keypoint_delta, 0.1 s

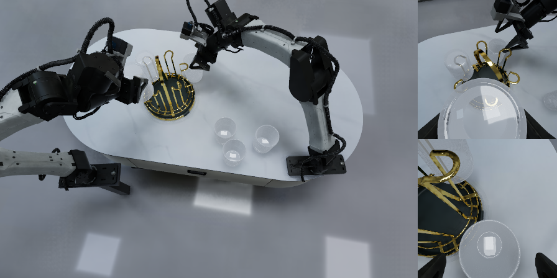R -61 724 590, -68 72 12, 19 1 98, 93. L -216 564 389, 32 63 71, 91 1 -42, 70. Camera 854, -1 94 35, 100 2 0

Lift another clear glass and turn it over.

R488540502499499497502498506 L509521513495499501509499497
